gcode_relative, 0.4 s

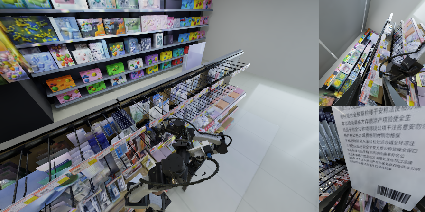R 325 -46 413, 94 35 -1, 35 -94 2, 93. L 29 11 636, 51 -85 12, -34 -33 -88, 46. Camera -133 322 1082, 58 -51 -64, -66 -75 0

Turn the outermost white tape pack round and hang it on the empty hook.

T1 G91 G1 X-0.5 Y-0.8 Z0.5 A-0.8 B-0.4 C-8.2 S93.2
T2 G91 G1 X0.0 Y0.0 Z0.0 A-0.2 B0.1 C0.0 S45.1
